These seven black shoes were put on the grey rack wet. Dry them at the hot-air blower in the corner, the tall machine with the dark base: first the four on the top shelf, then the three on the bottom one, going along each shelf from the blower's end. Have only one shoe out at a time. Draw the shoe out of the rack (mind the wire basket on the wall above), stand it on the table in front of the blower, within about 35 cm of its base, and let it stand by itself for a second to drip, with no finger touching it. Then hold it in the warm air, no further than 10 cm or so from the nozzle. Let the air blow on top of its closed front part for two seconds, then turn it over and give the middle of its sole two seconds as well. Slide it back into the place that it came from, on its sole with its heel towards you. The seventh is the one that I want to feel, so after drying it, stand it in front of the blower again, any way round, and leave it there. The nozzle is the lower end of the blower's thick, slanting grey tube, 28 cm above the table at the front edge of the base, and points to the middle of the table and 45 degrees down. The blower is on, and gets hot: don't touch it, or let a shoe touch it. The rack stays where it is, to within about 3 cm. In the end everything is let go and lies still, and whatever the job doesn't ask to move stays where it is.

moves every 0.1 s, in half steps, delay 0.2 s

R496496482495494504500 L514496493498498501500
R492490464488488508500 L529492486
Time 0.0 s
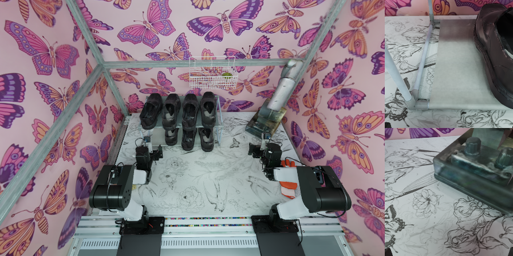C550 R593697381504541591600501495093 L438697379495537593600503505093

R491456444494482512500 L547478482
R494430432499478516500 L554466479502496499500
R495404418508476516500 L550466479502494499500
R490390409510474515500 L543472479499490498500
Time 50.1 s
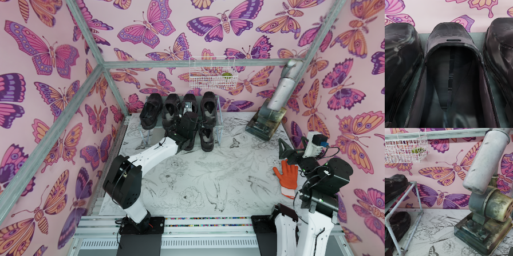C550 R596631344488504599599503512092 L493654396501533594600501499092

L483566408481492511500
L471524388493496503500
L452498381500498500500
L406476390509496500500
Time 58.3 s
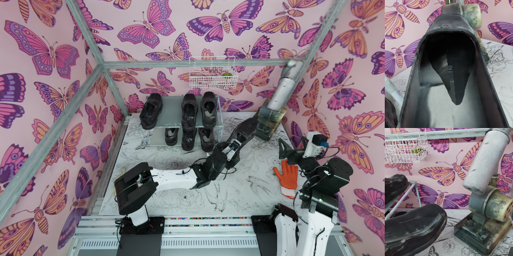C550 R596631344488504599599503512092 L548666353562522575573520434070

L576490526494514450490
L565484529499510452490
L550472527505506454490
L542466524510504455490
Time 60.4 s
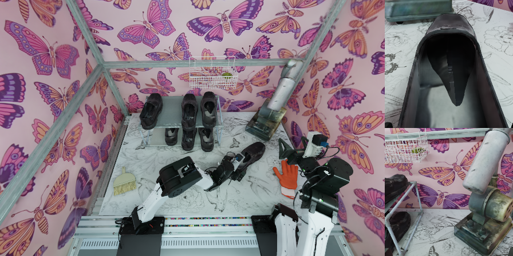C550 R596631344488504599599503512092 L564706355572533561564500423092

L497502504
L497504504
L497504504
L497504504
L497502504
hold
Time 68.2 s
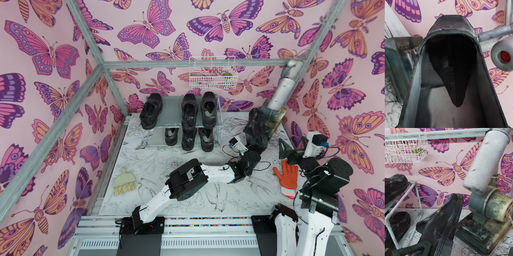C550 R596631344488504599599503512092 L578672371541504591522403495069

L530486499488494368490
L530498497491500378490
L529514495492506409490
L529528495495508438490
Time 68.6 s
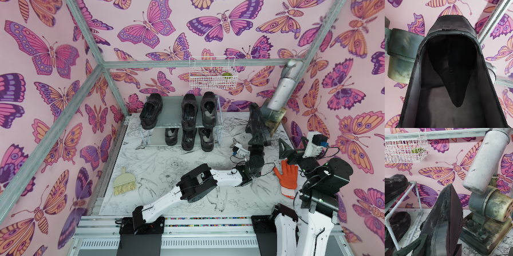C550 R596631344488504599599503512092 L582667372527485595456410499069

L526536494496510469490
L524536495498510487490
L523538493500510500490
L526538494501510506490
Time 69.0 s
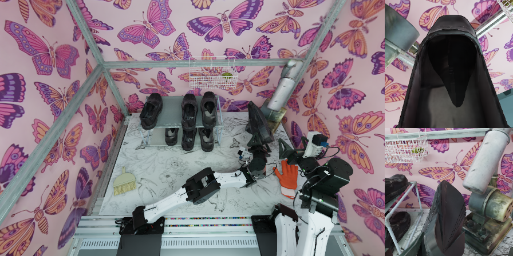C550 R596631344488504599599503512092 L583665372519479596427432499069

L528540493502510508490
L530540493501512511490
L528538493501510511490
L525528492501510511490
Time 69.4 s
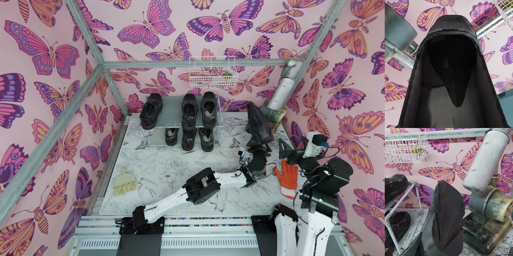C550 R596631344488504599599503512092 L583666372517478596424435499069

L520514495502508508490
L512500497502506504490
L504492500
L501490502
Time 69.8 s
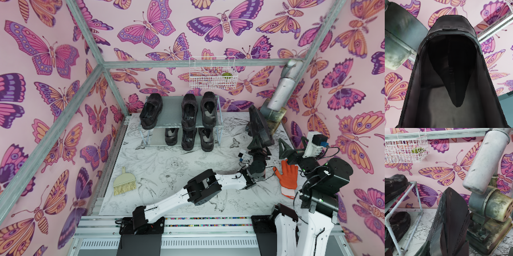C550 R596631344488504599599503512092 L586671371522479595427431502069

L496492502
L495496503
L495500503
L495500503
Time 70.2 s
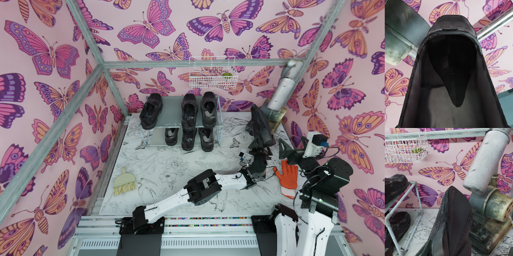C550 R596631344488504599599503512092 L587670371524479595427432503069

L496500502
L496502502
L496500502
L496500502
L496500502
L496500502
L496500502
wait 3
L482486500503494507490
L468472498507490514490
L445456497509484529490
L427420495512480534490
L397366493514474544490
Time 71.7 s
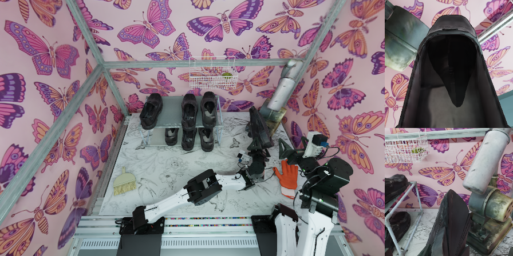C550 R596631344488504599599503512092 L585675371524481595433425501069

L374330496517468554490
L353320499513464565490
L345332500509462575490
L341362500502462588490
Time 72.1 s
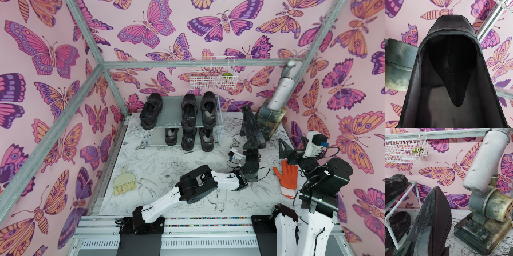C550 R596631344488504599599503512092 L572666369520484597460409493069

L344392499495462602490
L342424498487462617490
L336444496481460628490
L327468494473460639490
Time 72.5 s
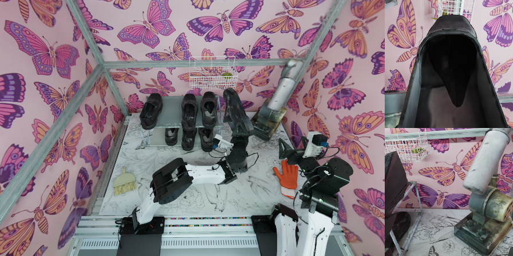C550 R596631344488504599599503512092 L547641368508486599497401486069

L319484491467458649490
L320506488460460654490
L320520484455462657490
L325536481447466658490
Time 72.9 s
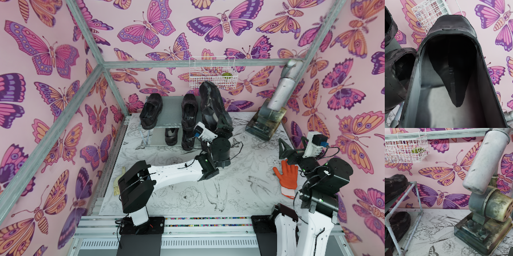C550 R596631344488504599599503512092 L520630367494496600554416499069

L325544477440468659490
L329552480436478654490
L331556480432486650490
L359566505433504616490
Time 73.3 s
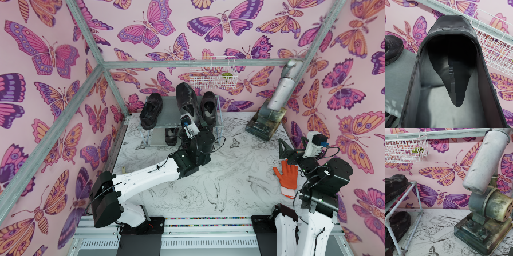C550 R596631344488504599599503512092 L495629365479507598593470522069

L389574528437522581490
L436574557452528534490
L471570574467532500490
L495554578485526483490
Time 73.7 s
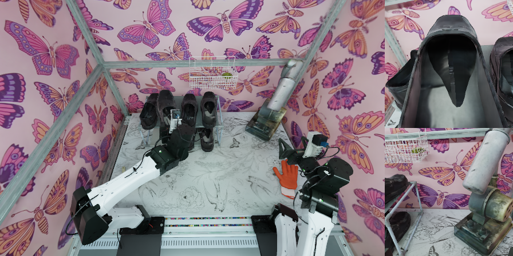C550 R596631344488504599599503512092 L472635368472522594595523523069

L505542582495520476490
L506528579506514475490
L505512575511510472490
L499502572516508473490
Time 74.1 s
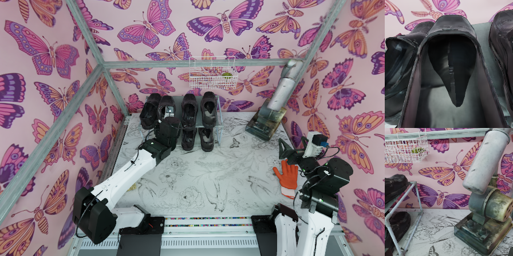C550 R596631344488504599599503512092 L468645380484535592598520509069

L497496572519506471490
L492488577519506471490
L489484578522504472490
L490490562518500478490
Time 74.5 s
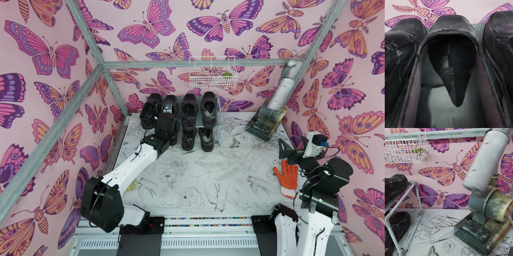C550 R596631344488504599599503512092 L467650390493537593599510504069

L493490545519498484490
L499494525515496490490
L497508512508496494490
L490538502496494500490
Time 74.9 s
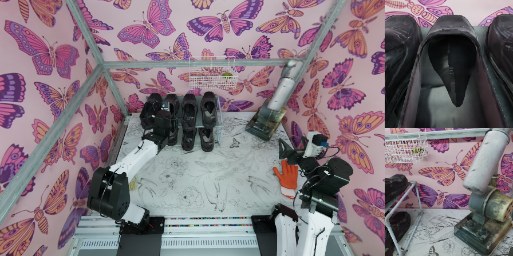C550 R596631344488504599599503512092 L466655397498536593600503501069

L489566496484496503490
L489578492478496506524
L488592488472496507524
L485592469471496509522
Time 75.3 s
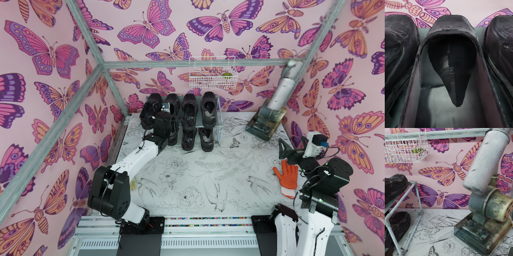C550 R596631344488504599599503512092 L466656398498535594600501501070

L484588452471494509500
L488576428472498507500
L490554409479502503500
L483522395488510497500
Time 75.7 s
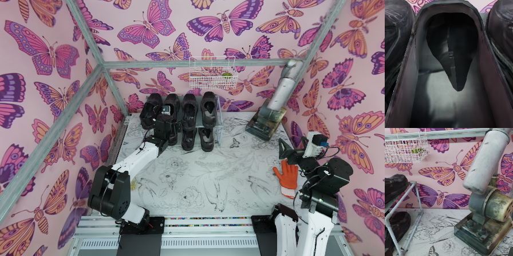C550 R596631344488504599599503512092 L466662395499540592600502501092

L476510389493516494500
L434488398502516495500
L394474411510512498500
L376478435511502504500
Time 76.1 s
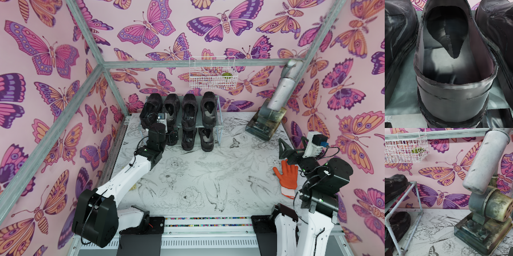C550 R596631344488504599599503512092 L464656380507535593600497494092

L394488453509502509500
L431516471498502510500
L447532481493500508500
L474542488486502504500
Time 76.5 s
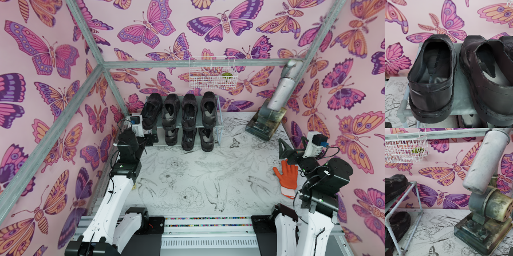C550 R596631344488504599599503512092 L442642370503517598600498497092

L490546494485502501500
L499548498484502499500
L498550501482500500500
L496550500482498500500
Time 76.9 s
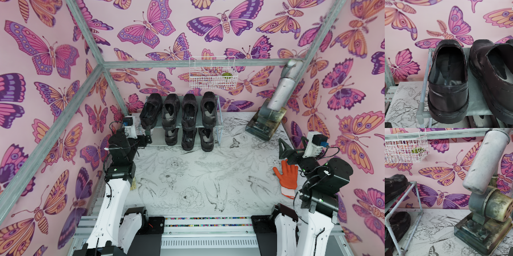C550 R596631344488504599599503512092 L437640368503515599600500497092

L496550500482498500500
L496550500484498499500
L496544500486498498500
L496528500490498498500
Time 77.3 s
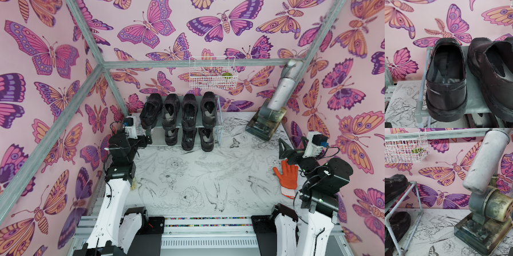C550 R596631344488504599599503512092 L438642368504516599600501496092

L496510500
hold
hold
hold
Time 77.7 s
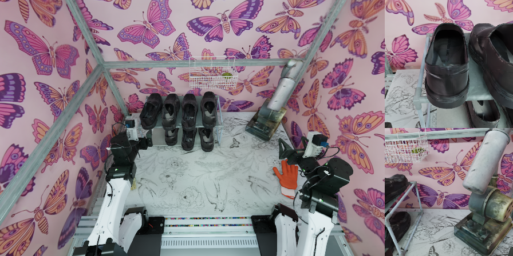C550 R596631344488504599599503512092 L437647368504522597600500496092

L500496500
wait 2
L500496500
L500496500
L500496500
hold
L500506522496498502500
L499516545492498502500
L498530580485500501500
L498526603486500502500
L503514609490500502500
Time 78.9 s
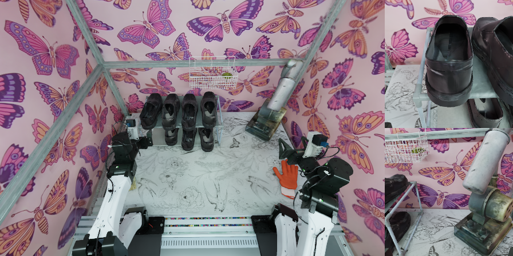C550 R596631344488504599599503512092 L436652372503528596600499497092

L506496606497500504500
L505480590
L503474576508500503500
L502476556508500503500
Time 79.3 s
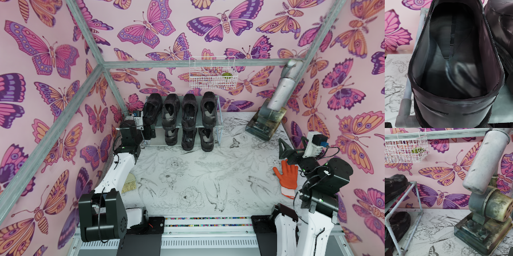C550 R596631344488504599599503512092 L436659388504539592600498497092

L504480545507500501500
L506482531505500502500
L505482520
L506482513
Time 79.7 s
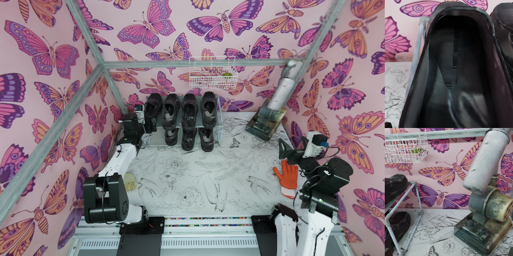C550 R596631344488504599599503512092 L436659397504538592600499497092

L505482511
L504484509
L504484509
L504488509
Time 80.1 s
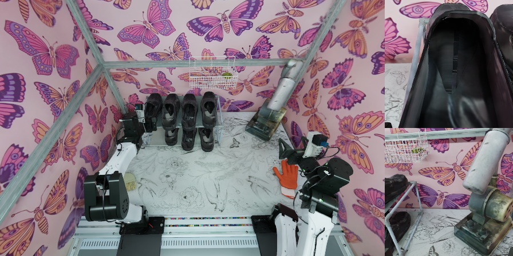C550 R596631344488504599599503512092 L436659397504538592600499497092

L503492505
hold
hold
hold
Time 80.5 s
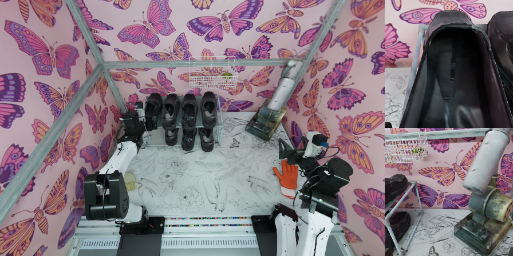C550 R596631344488504599599503512092 L437657399503537593600499497092

L503498501500500500460
L504498500500500500460
L504498500500500500460
L502500499500500500460
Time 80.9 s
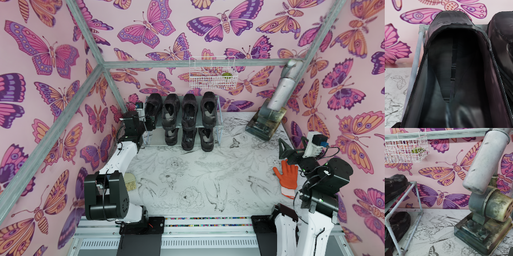C550 R596631344488504599599503512092 L437657399503536593600499497072

L498434501518498500460
L496368502534494502460
L495368485534486502490
L494372468532480502490
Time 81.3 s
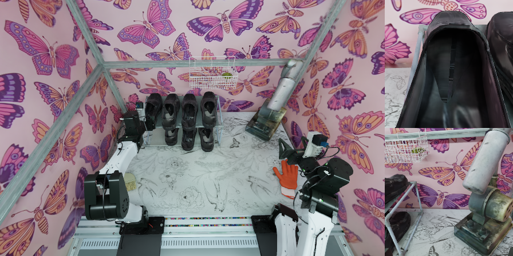C550 R596631344488504599599503512092 L437657399503537593600499497069

L491382444529474501490
L487394431525472501490
L481408414522464500490
L477426400518458500490
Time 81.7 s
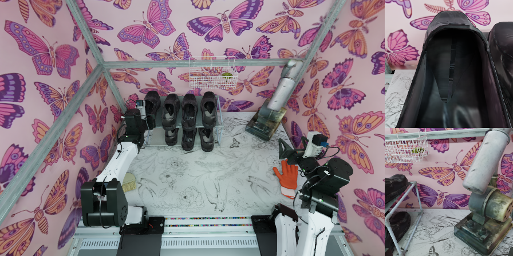C550 R596631344488504599599503512092 L438649395495535594600502504069

L483416384526456499490
L489400375536456496490
L512372377558468483490
L531352383576480473490
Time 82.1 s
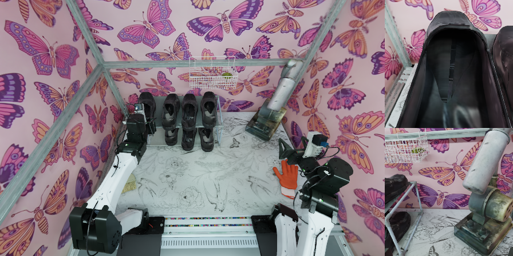C550 R596631344488504599599503512092 L439643380481532593598506518069

L561362405578504463490
L584374425573522459490
L597394443563536459490
L606412452554542464490
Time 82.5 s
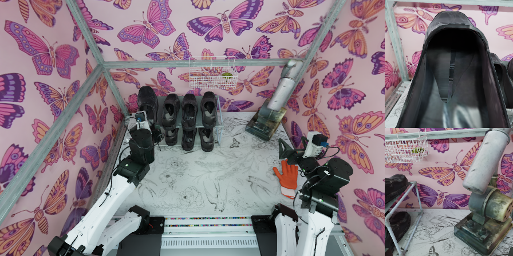C550 R596631344488504599599503512092 L451629364483511598598495517069

L608424457546546467490
L611428458544548470490
L614432461538550473490
L622438462535552477490
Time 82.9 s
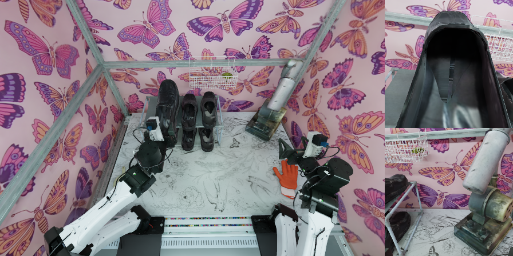C550 R596631344488504599599503512092 L471625358507497600598484492069

L628448461533552480490
L630454461532552483490
L633466463528550484490
L635472467524550486490
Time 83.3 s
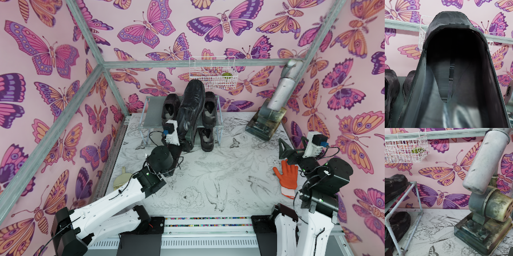C550 R596631344488504599599503512092 L493626355531490594593482467069

L634490474516544488490
L635500480510540489490
L633508490504530489490
L630506498501524488490
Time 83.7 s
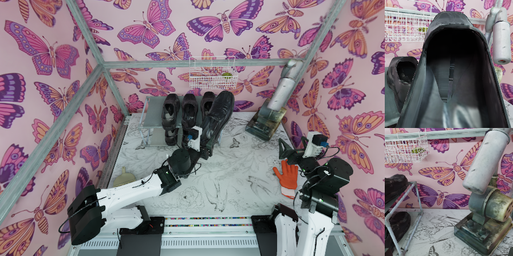C550 R596631344488504599599503512092 L517637353553496585584488447069

L621510507500516487490
L615518514498512486490
L609528519498506486490
L606534523498502486490
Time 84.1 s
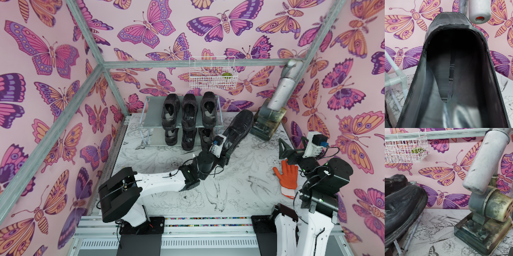C550 R596631344488504599599503512092 L539657353562512578579494438069

L595530523501500484490
L584524524504498480490
L565510525507496477490
L556498524509494473490
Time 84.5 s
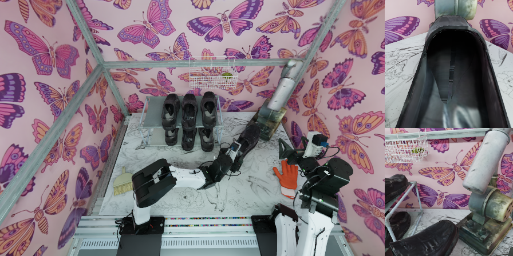C550 R596631344488504599599503512092 L555679355562526574577497436069

L542486522510492471490
L534478521511492468490
L524466517513494467490
L517456516513494467490
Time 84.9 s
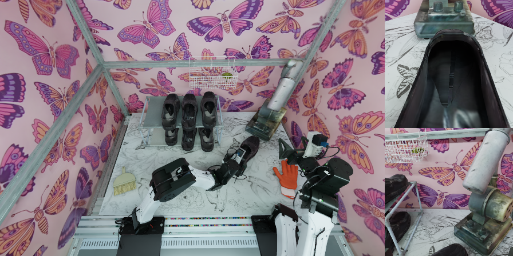C550 R596631344488504599599503512092 L562695356561531573577499436069

L511458515511496472490
L508468512508496479490
L501498506502498490490
L494528501495498504490
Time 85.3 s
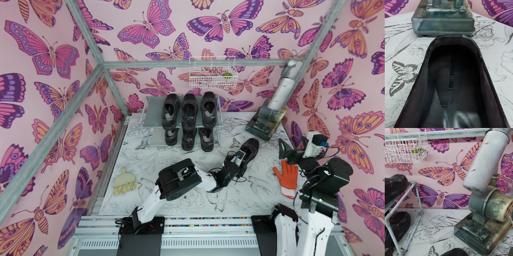C550 R596631344488504599599503512092 L564699357561528574577498437069

L487542502494498510490
L483556501489500514490
L483556501491500513490
L484554499491500513490
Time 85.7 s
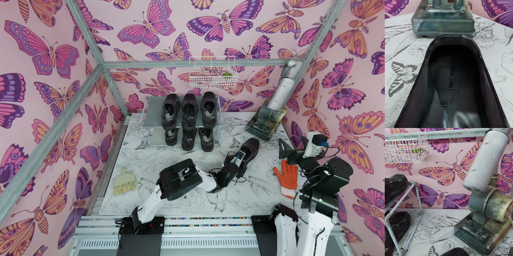C550 R596631344488504599599503512092 L564699357561527574577498437069

L487552495491500513490
L485550496491500513490
L486548498491500513525
L486548498491500513525
L486546498490500511522
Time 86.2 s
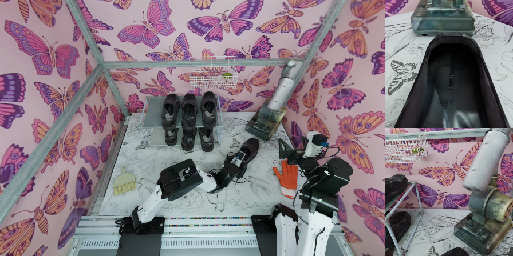C550 R596631344488504599599503512092 L564700357561528574577498437070

L490526498494500507500
L494506501
L496498502
L498494501
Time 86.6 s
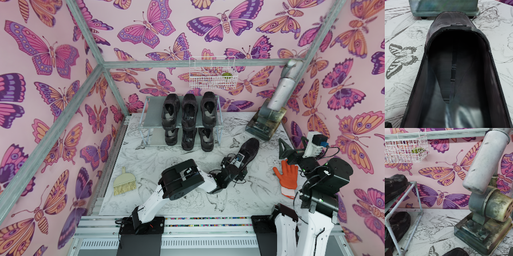C550 R596631344488504599599503512092 L562706356559534573577500437092

L498492501
L500492500
L502490499
L503488501
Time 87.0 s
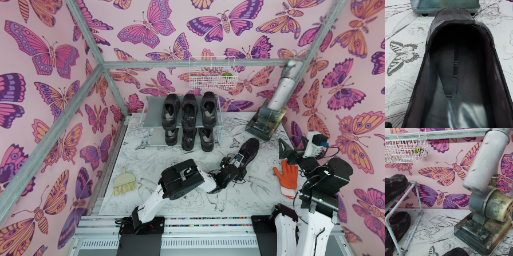C550 R596631344488504599599503512092 L562707356559535573577501437092

L503488501
L503488501
L503488501
L503488501
L503490501
L503490501
L503492501
L501492502
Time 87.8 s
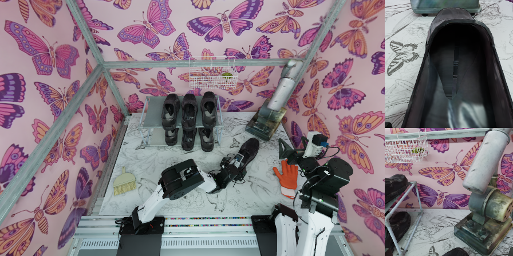C550 R596631344488504599599503512092 L562707356559535573577500437092

L501494502
L500494500
L500494500
L500494500
L500494500
L500496500
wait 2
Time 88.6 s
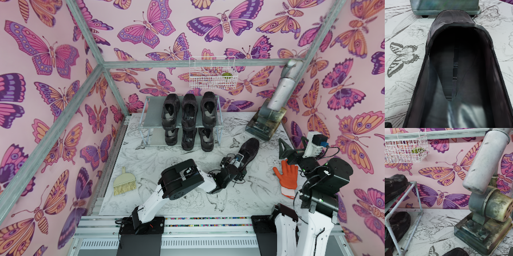C550 R596631344488504599599503512092 L562707356559534573577500437092

hold
hold
L504500498500500500460
L507500497500500500460
L508500498500500500460
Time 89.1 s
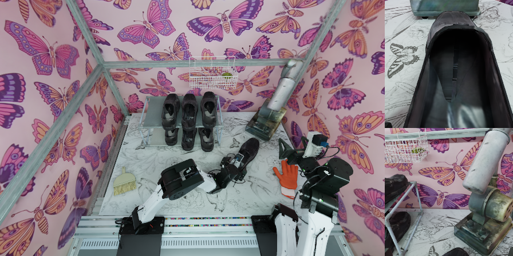C550 R596631344488504599599503512092 L562706356560534573577500437083

L506502499500500500460
L512444506505498491460
L519386511510496480460
L513360509506496490490
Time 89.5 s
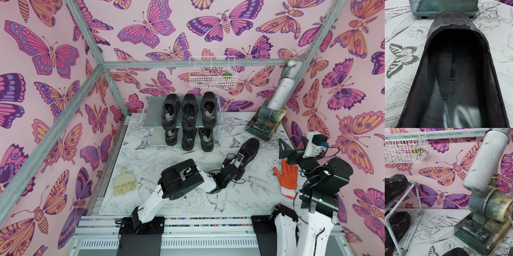C550 R596631344488504599599503512092 L562706356560534573577500436069

L511340508505496496490
L518320516503498501490
L526314521500498504490
L531332527497500508490
